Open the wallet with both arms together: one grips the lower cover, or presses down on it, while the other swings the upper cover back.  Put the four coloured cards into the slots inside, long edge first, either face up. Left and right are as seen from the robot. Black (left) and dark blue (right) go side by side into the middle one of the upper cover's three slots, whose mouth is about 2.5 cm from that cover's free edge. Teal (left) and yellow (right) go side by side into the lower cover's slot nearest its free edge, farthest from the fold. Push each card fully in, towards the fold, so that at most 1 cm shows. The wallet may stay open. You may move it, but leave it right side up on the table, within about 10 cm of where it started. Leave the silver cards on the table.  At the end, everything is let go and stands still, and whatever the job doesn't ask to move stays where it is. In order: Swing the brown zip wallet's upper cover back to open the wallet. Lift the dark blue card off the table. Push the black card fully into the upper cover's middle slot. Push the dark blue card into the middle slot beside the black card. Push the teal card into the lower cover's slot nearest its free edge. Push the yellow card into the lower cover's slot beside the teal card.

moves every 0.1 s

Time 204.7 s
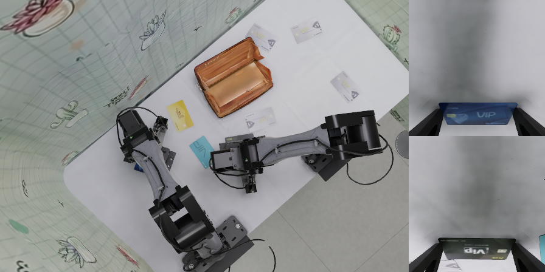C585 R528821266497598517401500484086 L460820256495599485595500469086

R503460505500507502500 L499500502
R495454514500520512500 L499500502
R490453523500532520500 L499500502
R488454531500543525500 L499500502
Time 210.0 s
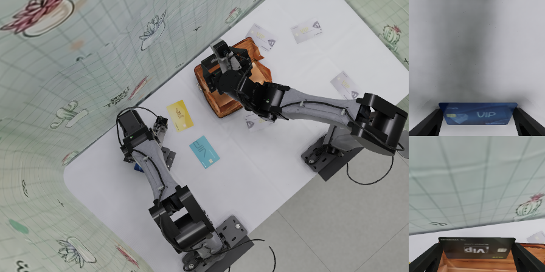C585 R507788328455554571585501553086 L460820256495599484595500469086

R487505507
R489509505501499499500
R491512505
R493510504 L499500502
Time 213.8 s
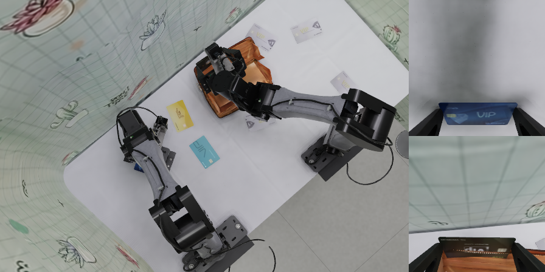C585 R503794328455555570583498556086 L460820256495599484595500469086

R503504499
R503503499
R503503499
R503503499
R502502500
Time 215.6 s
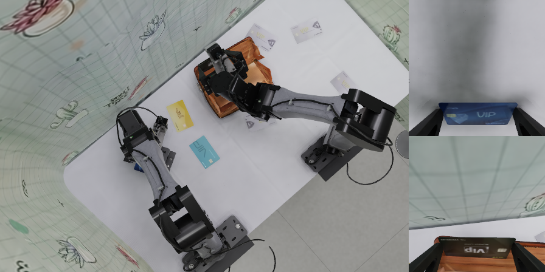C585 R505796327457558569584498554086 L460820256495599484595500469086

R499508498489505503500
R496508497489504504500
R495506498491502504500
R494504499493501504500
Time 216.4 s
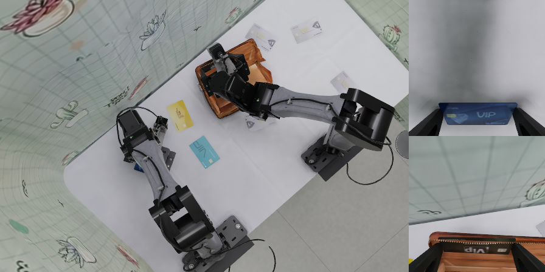C585 R506800326461564566586501550086 L460820256495599484595500469086

R491498500496500505500
R492496500498500505500
R493495501499500504500
R494494501500500504500
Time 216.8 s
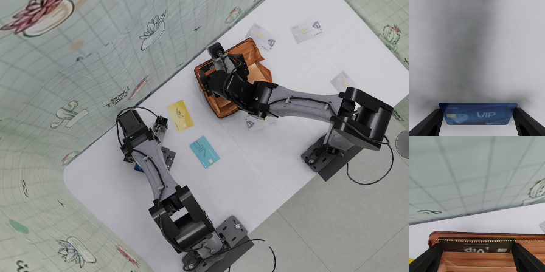C585 R506800326461566564587503550086 L460820256495599484595500469086

R495494501500500504500
R495494501501500503500
R495494501501500503500
R496493501501500503514
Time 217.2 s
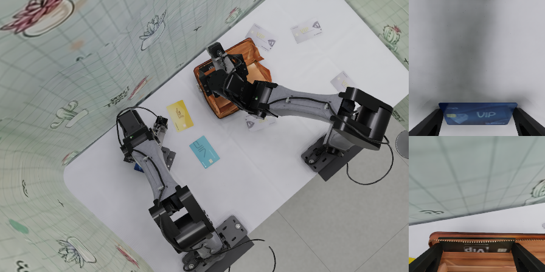C585 R505800326460566563586505550086 L460820256495599484595500469086

R497494502501500502506
R497489504
R499484505
R498481510502501501500
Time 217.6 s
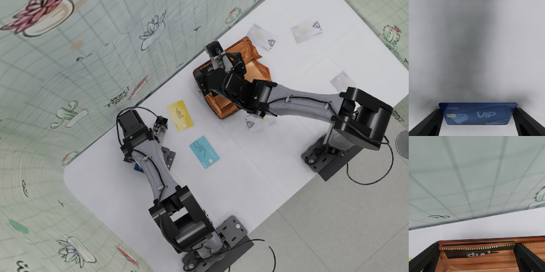C585 R503797326457564563586508551091 L460820256495599484595500469086

R501482515501501501500
R504487516
R506491514501501497500
R507497507501500496500
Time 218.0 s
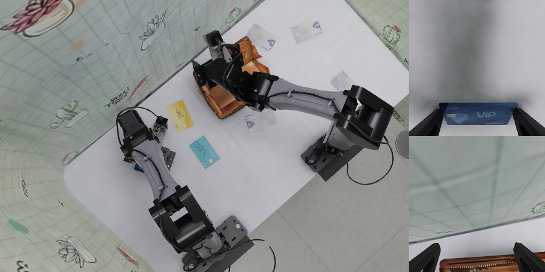C585 R501791331455562564587513548091 L460820256495599484595500469086

R507501503501500495500
R509505501500499494500
R509505501501500494500
R509504501501500494500
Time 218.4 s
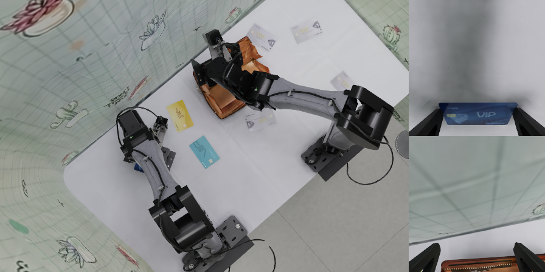C585 R501791331455562564586513549091 L460820256495599484595500469086

R509504501501500494500
R508503502501500494500
R507502502501500496500
R505500502
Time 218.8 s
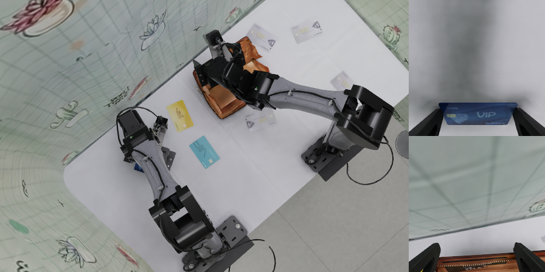C585 R502793331457564563587509549091 L460820256495599484595500469086

R502498502
R502498501
R501498501
R501498501
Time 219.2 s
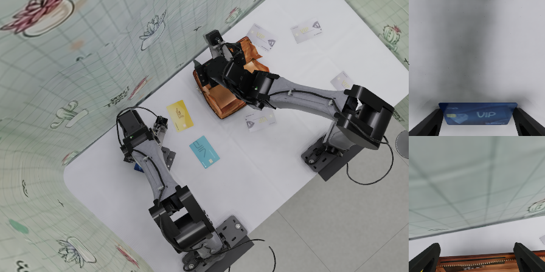C585 R502793331457564564587508549091 L460820256495599484595500469086

R501498501
R501498500
R500498500
R500498500
L499500502
hold
R500498500
hold
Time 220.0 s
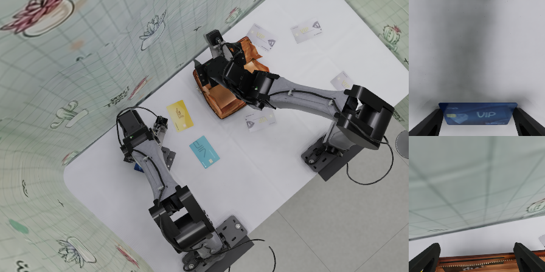C585 R503793332458564564587508549091 L460820256495599484595500469086

hold
hold
R499502498500499500478
R499504496500497500478
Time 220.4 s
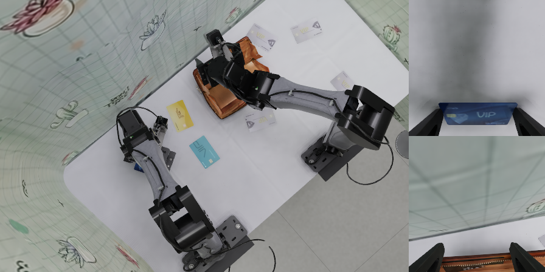C585 R503792332457564564587508549076 L460820256495599484595500469086

R498507495499496500466
R497509493499494500477
R496510492499493500467
R495511491499492500479
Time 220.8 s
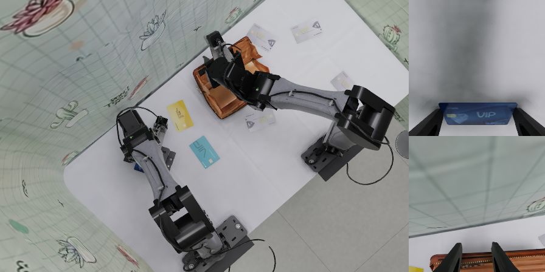C585 R503794331457564563586507551033 L460820256495599484595500469086

R494507492499493501489
R494505494499495501500
R494503495499496501500
R495503495499496501500
R495503495499496501500
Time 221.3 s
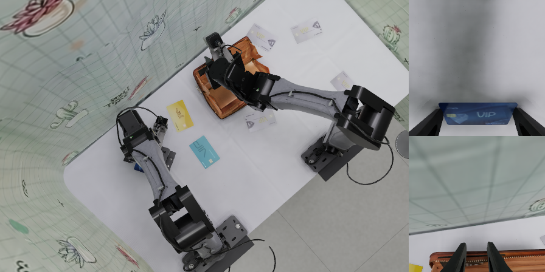C585 R503794330456565563585507553027 L460820256495599484595500469086

R495503495499496501500
R496504495499497501500
R497504496
R498503497
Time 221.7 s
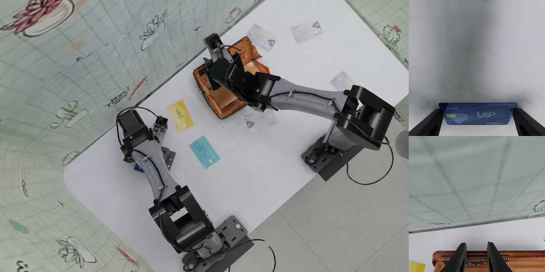C585 R502795330454564561584508554027 L460820256495599484595500469086

R499502499
hold
hold
R501502500
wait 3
R501504499
R501505498
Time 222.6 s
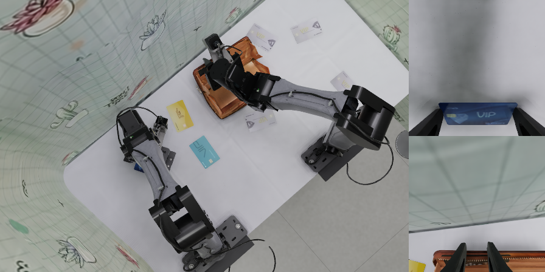C585 R502795329454565561583508555027 L460820256495599484595500469086

R502507497
R501506497
R501507496
R501508495
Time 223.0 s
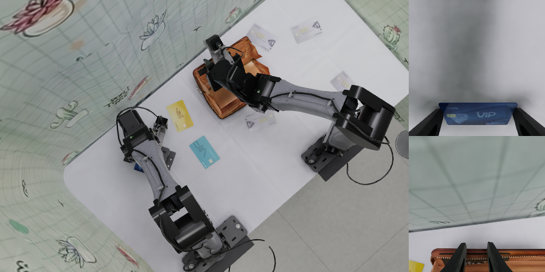C585 R502796329453564561583509555027 L460820256495599484595500469086

R502510494
R503512493
R504515491
R505515492
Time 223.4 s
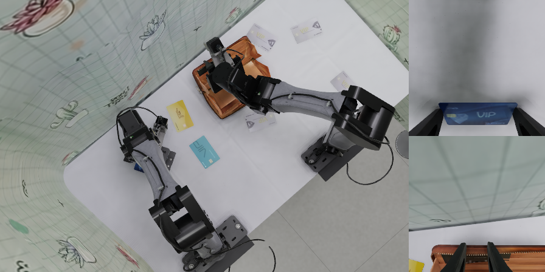C585 R502798328452563561583509556027 L460820256495599484595500469086

R505515492
R505515493498501498500
R504513494498501498500
R504512495498501497500
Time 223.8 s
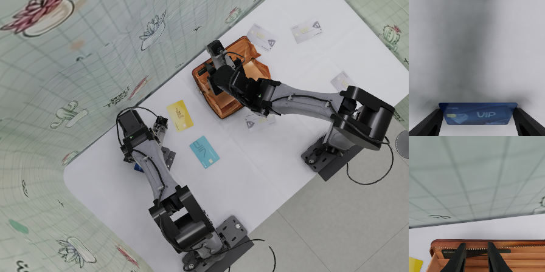C585 R503799327451562561582509556027 L460820256495599484595500469086

R504510496498501497500
R504510496498501497500
R504510496498501497500
R504510496498501497500
R504510496498501497500
R503509496498501497500
R503508498498502498500
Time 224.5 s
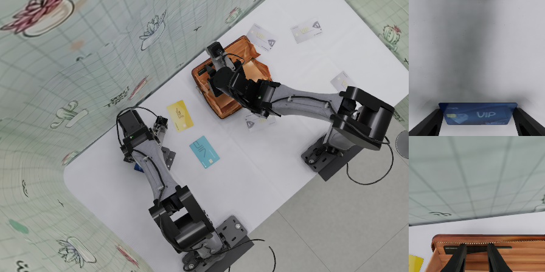C585 R503800326452563560582509556027 L460820256495599484595500469086

R503506500
R502503502
R501500502
R500498503
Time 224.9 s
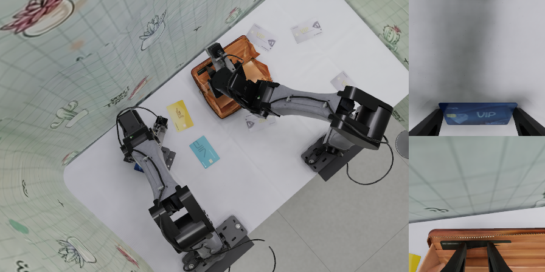C585 R504802325453565560583509555027 L460820256495599484595500469086

R500498502
R499498502
R499498502
R499498502
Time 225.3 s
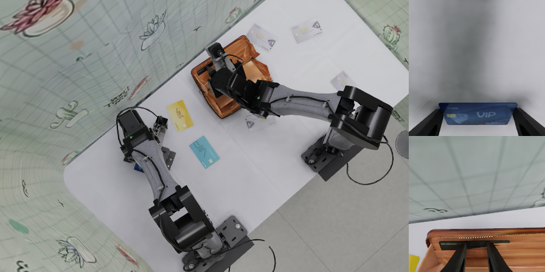C585 R504802326454565560583508555027 L460820256495599484595500469086

R499498501
R499497501
R499497501
R499498501
R499493502
R499489502
R502486499
R505482495501499500500
R512477488
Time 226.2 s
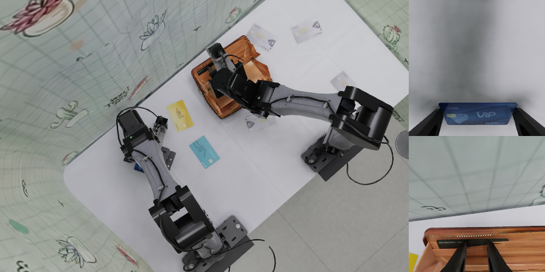C585 R505802325455566560584507554027 L460820256495599484595500469086

R519474481501499500500
R519477479
R519486481499499499500
R515496488
